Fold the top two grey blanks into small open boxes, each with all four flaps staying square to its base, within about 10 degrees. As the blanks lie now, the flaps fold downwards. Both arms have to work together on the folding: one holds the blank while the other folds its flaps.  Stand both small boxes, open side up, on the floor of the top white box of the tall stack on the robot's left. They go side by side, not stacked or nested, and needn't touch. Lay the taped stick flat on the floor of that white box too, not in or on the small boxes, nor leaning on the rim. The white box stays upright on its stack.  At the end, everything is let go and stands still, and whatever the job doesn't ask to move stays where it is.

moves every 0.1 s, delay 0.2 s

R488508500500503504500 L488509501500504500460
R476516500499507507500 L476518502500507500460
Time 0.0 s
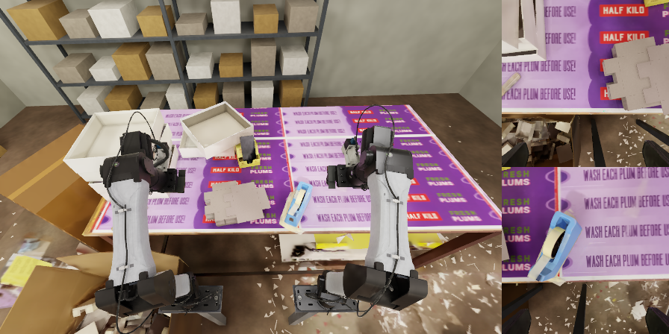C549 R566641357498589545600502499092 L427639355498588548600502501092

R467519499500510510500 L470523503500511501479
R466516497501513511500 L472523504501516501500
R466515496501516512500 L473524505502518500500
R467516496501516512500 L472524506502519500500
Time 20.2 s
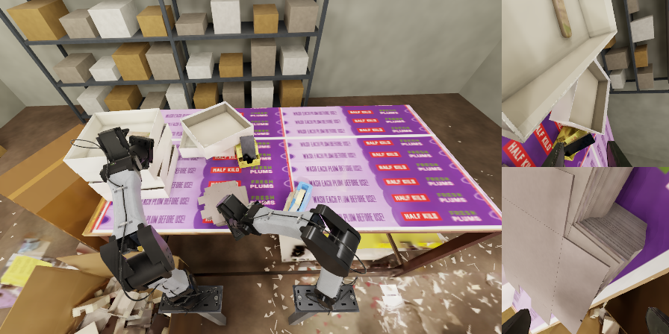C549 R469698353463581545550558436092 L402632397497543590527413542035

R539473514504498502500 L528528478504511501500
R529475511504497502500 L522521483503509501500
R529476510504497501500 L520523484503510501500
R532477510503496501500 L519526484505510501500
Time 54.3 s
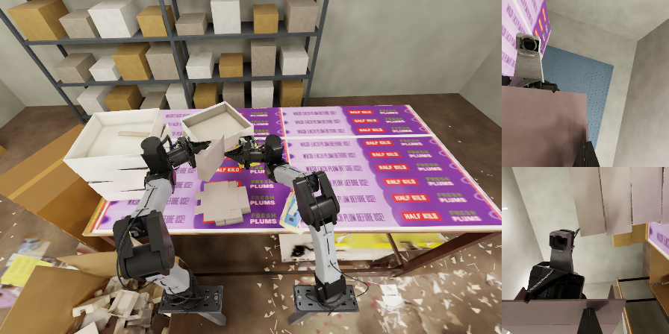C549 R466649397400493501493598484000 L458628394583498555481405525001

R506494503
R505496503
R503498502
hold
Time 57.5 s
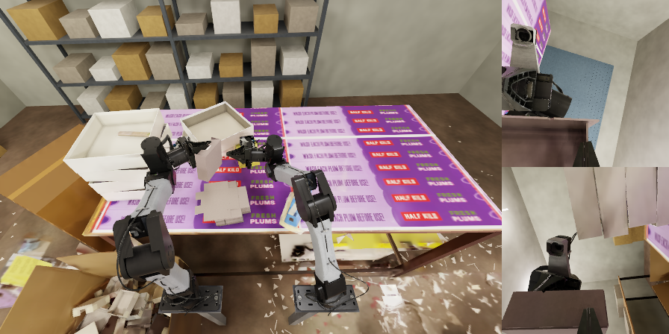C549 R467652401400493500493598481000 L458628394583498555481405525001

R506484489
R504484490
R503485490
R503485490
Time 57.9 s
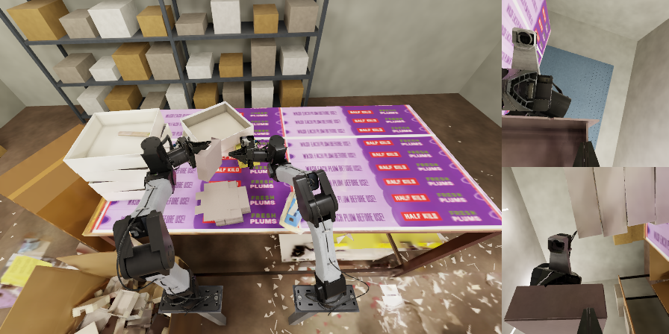C549 R469652400400493500493598481000 L458628394583498555481405525001

R503485491
R502486493
R501491496
hold
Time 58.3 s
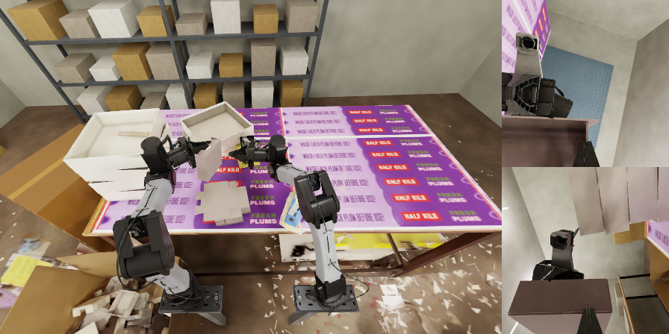C549 R470649399400492500492598482000 L458628394583498555481405525001

R500503500
R500503500
hold
hold
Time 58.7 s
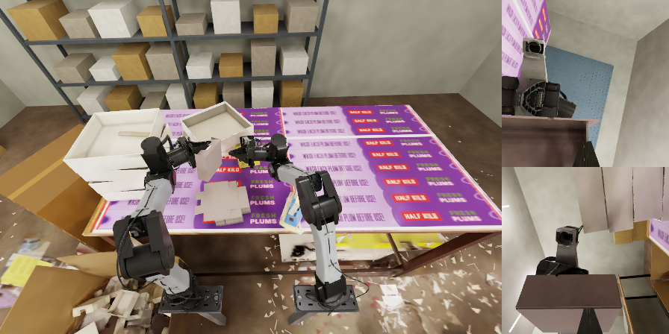C549 R470648398400492500492598483000 L458628394583498555481405525001

hold
R505501497500503500500 L486493501501496502500
R510502493501507501500 L473487502503492504500
R515500492502510502500 L462477503506489506500
R511496497503508502500 L473473503510492507500
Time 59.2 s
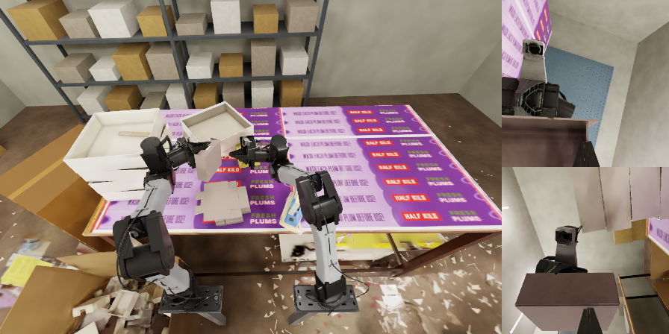C549 R470649397400492500492598482000 L457629394583499556481406527001

R511496498503509502500 L473469502511492508500
R512499496502510502500 L470470502510492508500
R514500493502512503500 L461468503510489509500
R510498498503510502500 L472472502510492508500
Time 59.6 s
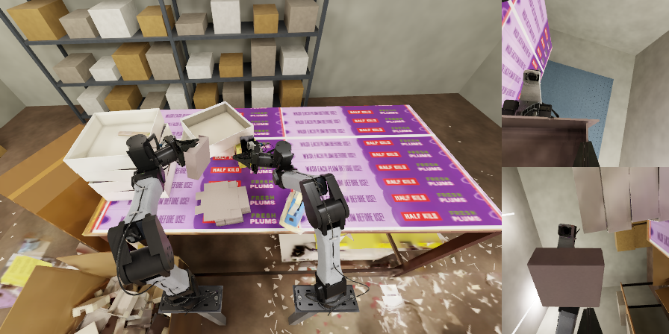C549 R474650393401491507490598483000 L445626395576502565482405524001

R510498498502510502500 L473473502510492508500
R511500497502511502500 L469473502509491508500
R513501493502512502500 L461469503509489508500
R509499498502509502500 L472475503508492507500
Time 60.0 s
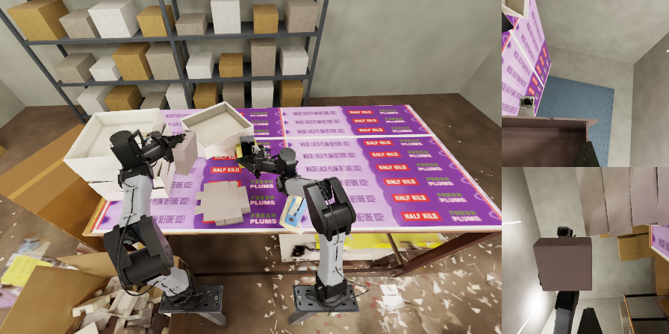C549 R478650390402489516486598485000 L435620395569502572486402517001

R508499497503510502500 L471478505507492507500
R507501494502511502500 L467480506505491507500
R507503490502512501500 L458477508506489508500
R504500494503509501500 L468485508505492506500
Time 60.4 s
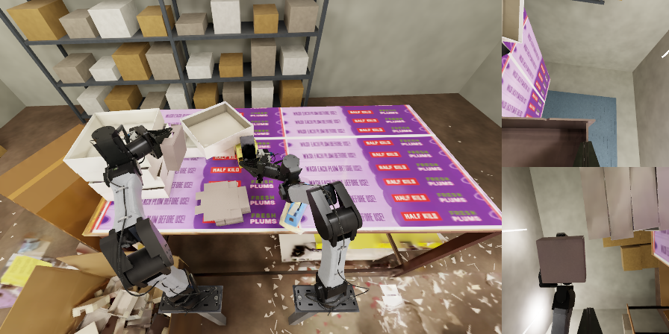C549 R481651386404487524483598486000 L426612395562502578491401509001

R502500493503509501500 L467489510505491506500
R501502490502510501500 L462490511504490506500
R500503485502511501500 L454485511505488507500
R499500491503508501500 L465489509504491506500
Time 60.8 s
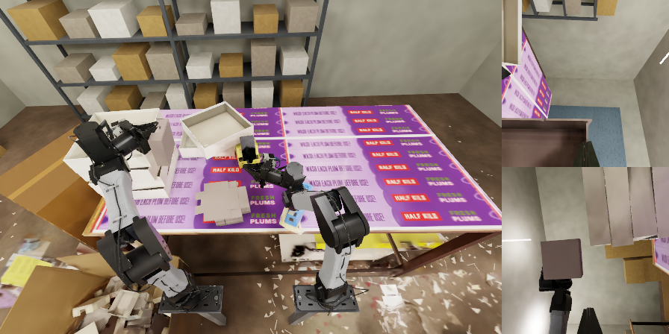C549 R484652383407486533481598488000 L416607395554501584497400503001

R499501491503509501500 L465490510504491506500
R500504490502510501500 L461491511504490506500
R499505484501511501500 L453489511505488507500
R499501491502508501500 L463494510503491505500
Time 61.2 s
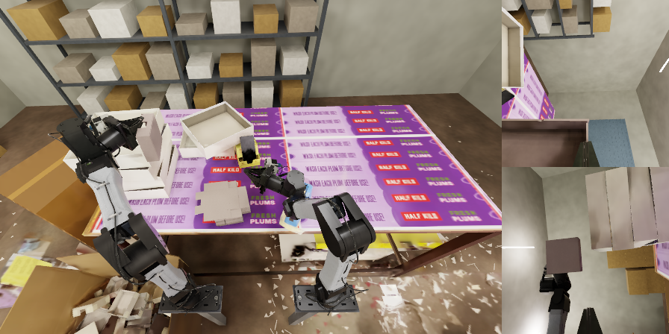C549 R485652379410484541479597491000 L405602397545500589503400498001

R500501491502509501500 L463495510504491505500
R500504489502510501500 L460494511504490506500
R499506484501511501500 L451493512505487507500
R499504491501509500500 L462495510504490505500
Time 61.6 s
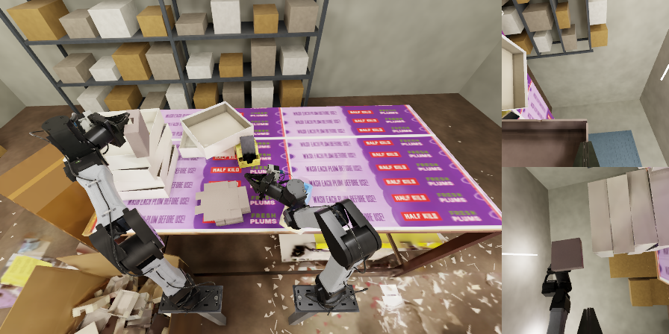C549 R486653374414483548477597493000 L394599398537498593509401495001

R501503492501510500500 L461497511504490506500
R501503489502511500500 L458496512505489507500
R500505484502511500500 L449495512506487508500
R501504491502509500500 L460499510504490505500
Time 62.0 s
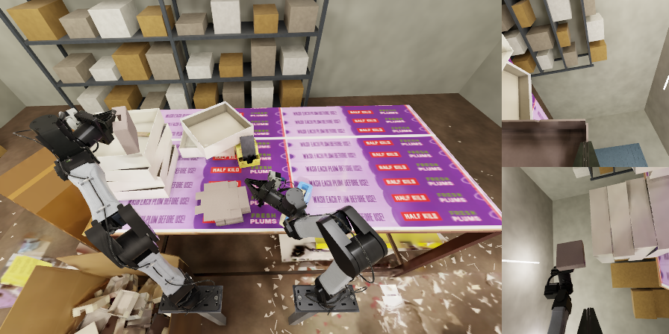C549 R486654369419482555475597495000 L383598400527496596515401492001

R502505493501510500500 L460500510504490505500
R502506490501511500500 L458498511505489506500
R501506484501511500500 L450496511506487508500
R502504491501510500500 L460500509504489505500
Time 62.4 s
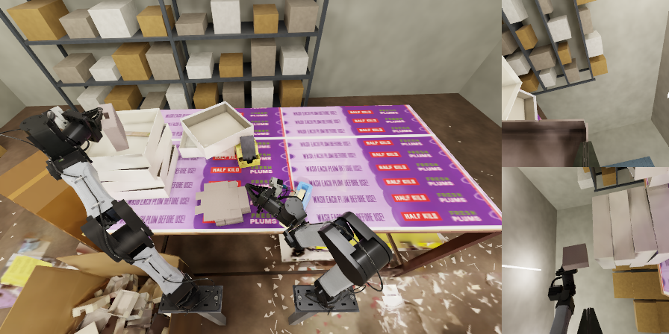C549 R487655364424481562474597498000 L371596402518493598522403489001

R502503498500507499500 L459501509504489505500
R501503502500505499500 L456499510505489507500
R498503501 L449497511506487508500
R497505500 L459502508504489505500
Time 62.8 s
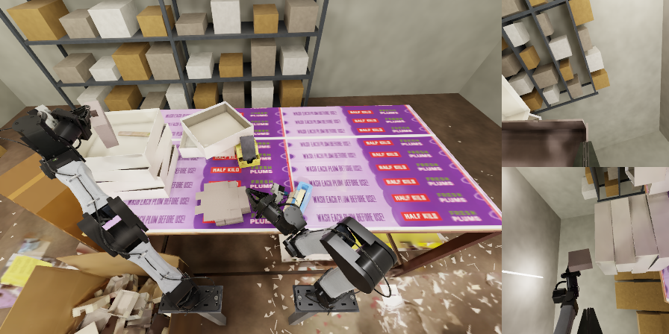C549 R488655361429479567473596501000 L360595405508489599528405487001

R496505499 L462514510500491508500
R497505499 L464522512498492512500
R497505500 L470520510498494512500
R498505501 L477533511494497512500
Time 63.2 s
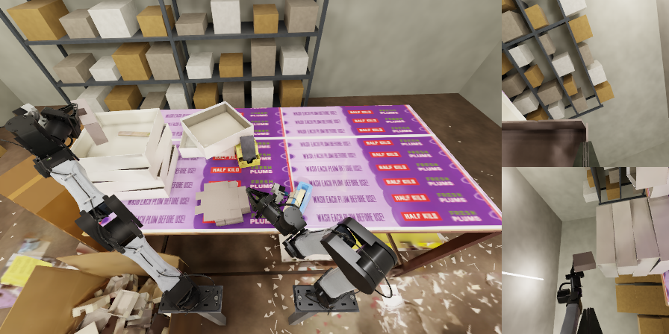C549 R488655361430479568473596502000 L349595407500486599536408487001

R498505501 L484539510491499513500
R499504501 L490537510491501514500
R499503500 L492533508493501513500
L494529506495502511500
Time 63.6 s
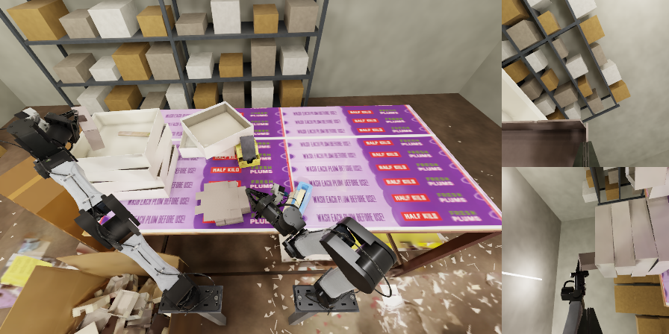C549 R487656361430480568474596502000 L343605409498493600545411495001

L495528505496502508500
L495531506496502505500
L495529505497502503500
L496523504498502502500
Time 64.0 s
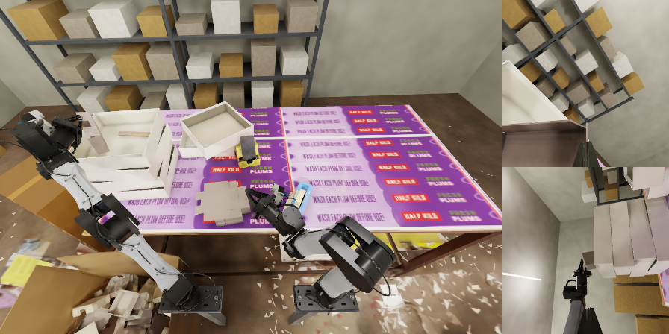C549 R487656361430480568474597501000 L342611410499497600554416498001

L497521503
L498519502
L498518501
L499515501
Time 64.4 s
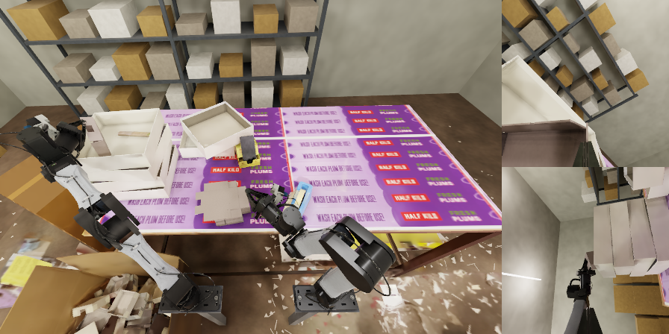C549 R487656361430480568474597501000 L342616411499499600556417499001

L500508500
L499508499
L498508500
L498507500
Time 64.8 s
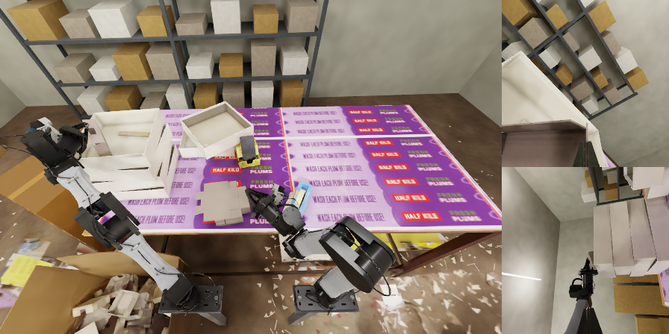C549 R487656361430480568474597501000 L342619412500499600556417499001

L498508500
L498507500
L498507500
L498507500
L498507500
L498507500
L498507500
L498507500
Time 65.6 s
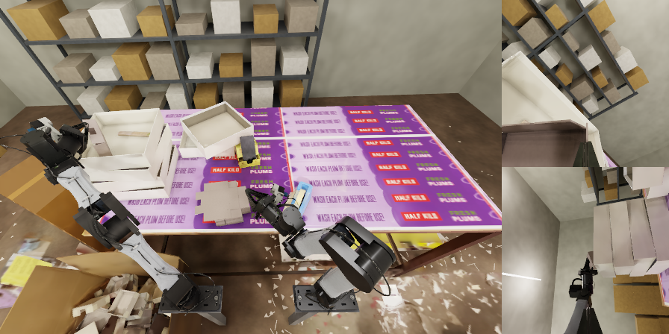C549 R487656361430480568474597501000 L342619412501498600556417498001

L498507500
L498507500
L498507501
L507506507497500501500
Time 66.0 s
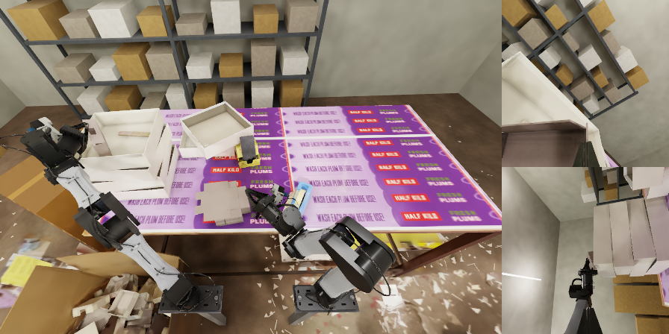C549 R487656361430480568474597501000 L342619411501498600557418498001

L517505513494501504500
L525506520492501508500
L531509526492503509500
L534512529493503511500
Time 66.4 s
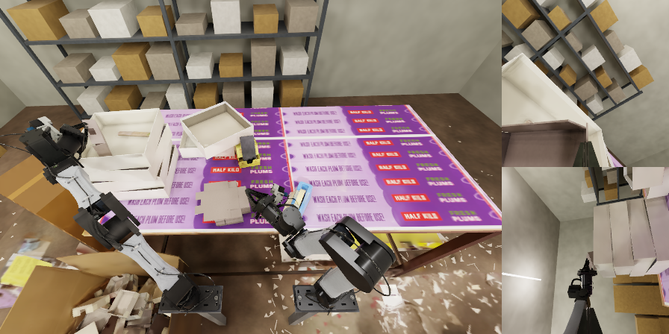C549 R487656361430480568474597501000 L343618411499501600560420502001

L530513526493502511500
L517513518492499516500
L508510511493497521500
L501504507494498527500
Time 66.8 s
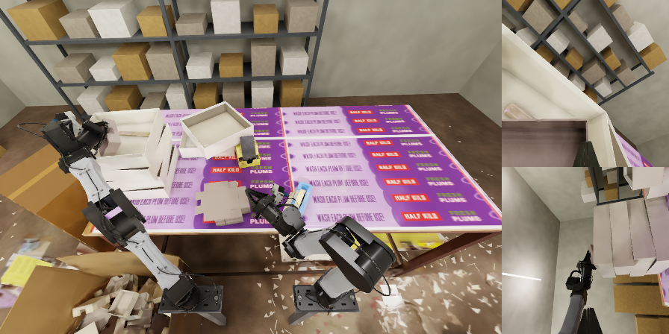C549 R487656361430480568474597501000 L355625419506513599565425506001

L499501506494498529500
L500498507494500531500
L499498508495501531500
L496502510495502531500
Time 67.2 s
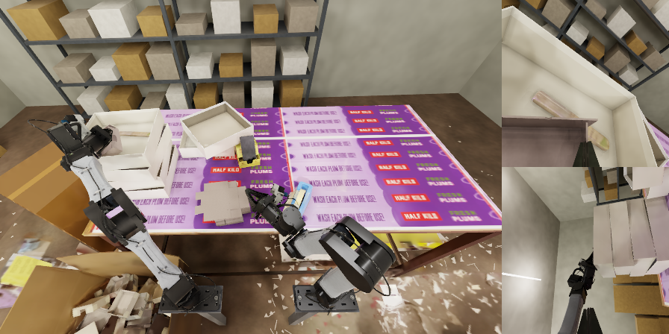C549 R487656361430480568474597501000 L354633418501527596579440516001

L494507512494503530500
L493509513494504528500
L494507514496504526500
L495502514497504523500
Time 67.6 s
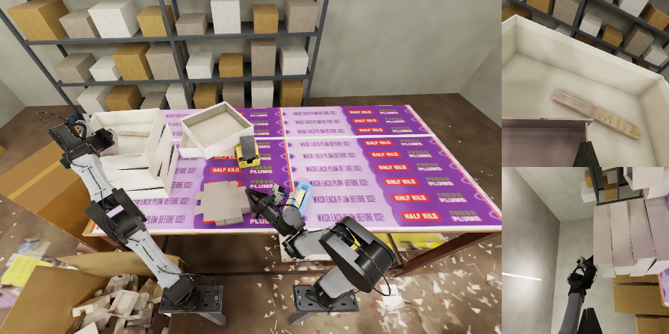C549 R487656361430480568474597501000 L352638418496536593592465518001

L499495512499503516500
L500493512500503514500
L501493512501502512500
L501494512501502511500
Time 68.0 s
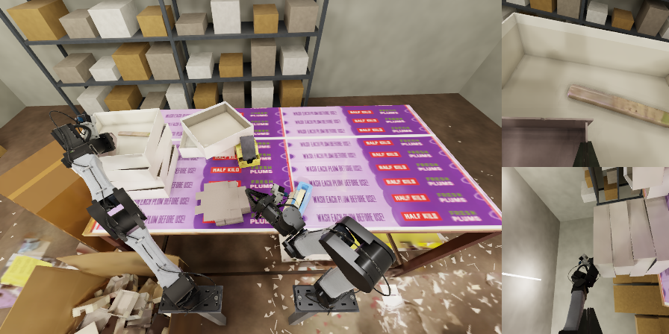C549 R487656361430480568474597501000 L349643418493541591597484515001

L501497512500502510500
L500499512499502510500
L500500512499501509500
L500500512500501507500
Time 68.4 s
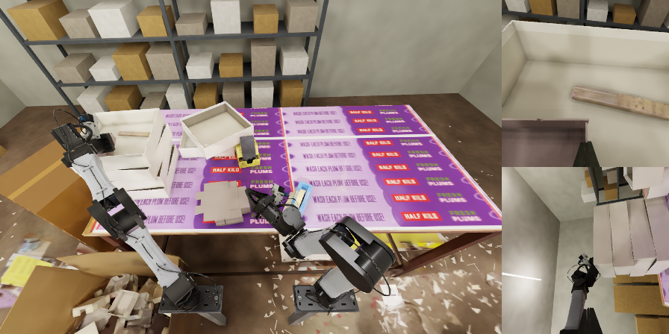C549 R487656361430480568474597501000 L348643419491542590599493513001

L500500511501500505500
L501500510501499503500
L502500510
L502500510
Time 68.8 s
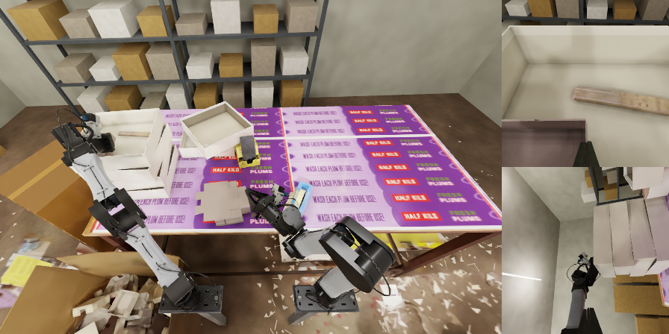C549 R487656361430480568474597501000 L348643419491542590599499510001

L502500510
L502500509
L502500507
L502500505
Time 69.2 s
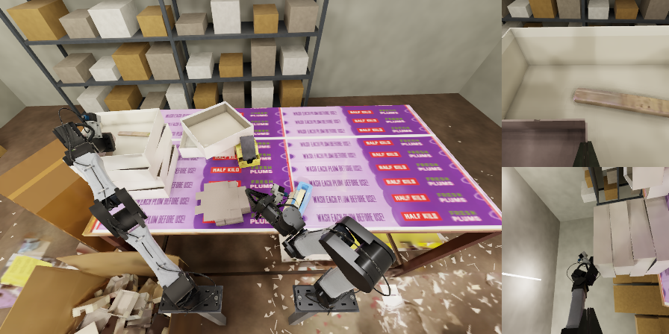C549 R487656361430480568474597501000 L348643420489542590599501511001

L501499503
L501499502
L502500500
L502499499
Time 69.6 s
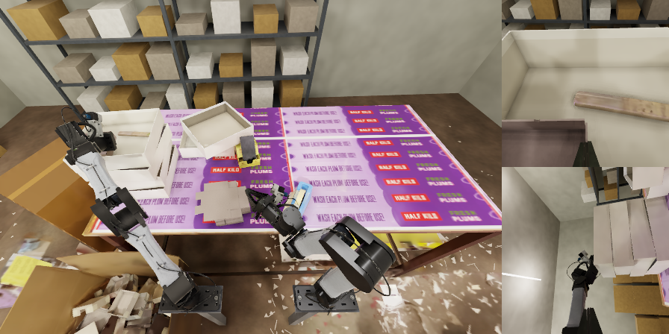C549 R487656361430480568474597501000 L348643422488541590599502512001

L502500499
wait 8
L501500499500501499516
L501500499500501499516
L501498499500501500511
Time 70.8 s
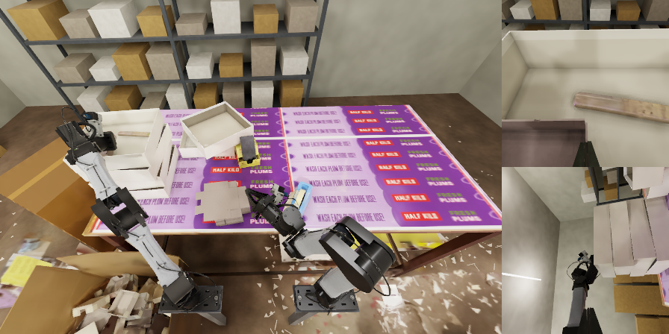C549 R487656361430480568474597501000 L348644422489541590599501512003

L499496499
L500485490
L500472481502500503500
L513459472504500500520
